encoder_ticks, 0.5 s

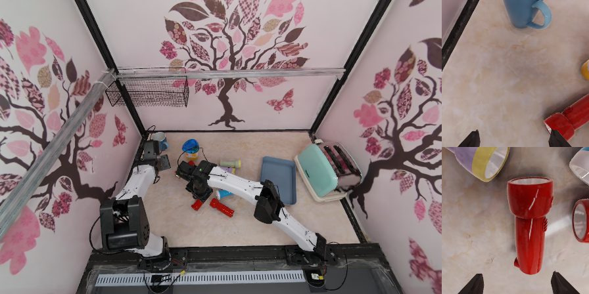R joints 63 145 143 -76 1 100, 248 165 93, 12 16 -98, -60 -77 -20, 59. L joints 5 86 60 -26 -7 -10, 391 365 147, 60 20 -78, 31 -95 0, 58. Camera -125 66 879, 64 -1 -76, -2 -100 0
2769,3701,3670,1186,2065,3184,59,2110,3022,2727,1757,1964,1936,58

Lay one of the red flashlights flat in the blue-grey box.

2769,3715,3686,1156,2060,3188,58,2112,3023,2729,1755,1964,1935,58
